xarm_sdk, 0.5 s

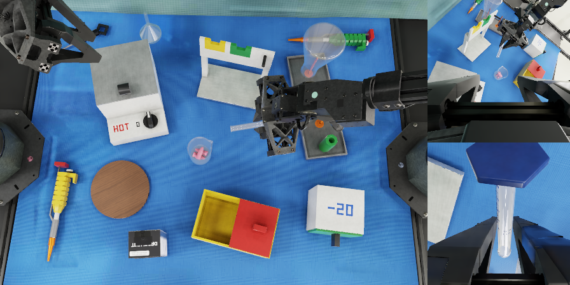R 83 -93 50, 13 26 -96, -97 -16 -18, 13. L 106 187 319, 2 -75 -67, -82 -39 41, 51. Camera -180 4 819, 27 0 -96, 3 -100 1
right.set_servo_cartesian([82.6, -93.4, 50.1, -169.4, 13.2, -78.0])
right.set_gripper_position(159)
left.set_servo_cartesian([106.1, 186.9, 319.4, 148.2, -38.4, -43.5])
left.set_gripper_position(644)

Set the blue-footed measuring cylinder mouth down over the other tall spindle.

right.set_servo_cartesian([92.1, -124.0, 89.5, -161.8, -3.9, -64.1])
right.set_gripper_position(0)
left.set_servo_cartesian([106.2, 187.1, 319.6, 148.2, -38.3, -43.5])
left.set_gripper_position(652)
